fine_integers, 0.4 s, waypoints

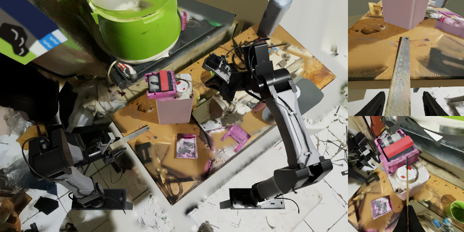R 336 -98 317, 27 72 -64, 93 -37 -3, 2. L 223 245 -4, 46 -81 -36, -85 -52 10, 54. Camera -68 18 1051, 37 0 -93, 0 -100 0
33560,-9787,31725,-20595,-13715,-9360,237,22301,24466,-443,19355,-10025,12455,5441

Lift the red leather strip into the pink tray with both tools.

33300,-9628,33644,-20284,-13713,-10006,0,23297,24543,1730,17853,-10306,14170,5559
